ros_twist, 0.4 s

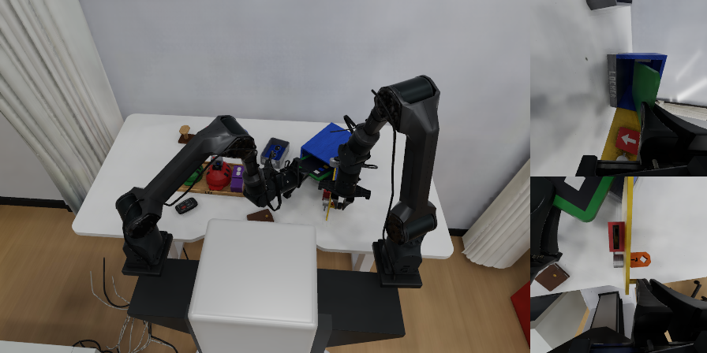R 201 -200 111, 1 1 -100, -21 -98 -1, 14. L 338 -102 102, 69 -65 -30, 23 -19 95, 6. Camera -478 -11 983, 67 3 -74, 5 -100 0

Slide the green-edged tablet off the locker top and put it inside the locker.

right_twist: {linear: {x: 0.000, y: 0.000, z: 0.000}, angular: {x: 0.00, y: 0.00, z: 0.00}}
right_gripper: {position: 0.007}
left_twist: {linear: {x: 0.031, y: -0.030, z: -0.018}, angular: {x: -0.03, y: -0.04, z: 0.02}}
left_gripper: {position: 0.000}
